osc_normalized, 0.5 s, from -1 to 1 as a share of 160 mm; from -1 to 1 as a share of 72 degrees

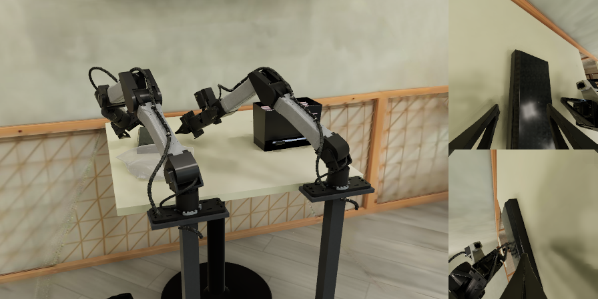R 576 129 39, 58 64 -51, -34 -38 -86, 0. L 602 288 57, 56 -52 -64, -12 -82 56, 72. Camera -1004 455 613, 88 -29 -37, -31 -95 0

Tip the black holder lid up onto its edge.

[-0.003, -0.003, 0.003, 0.002, 0.002, 0.002, 1.00, -0.003, -0.003, -0.002, 0.000, 0.000, 0.000, -0.53]
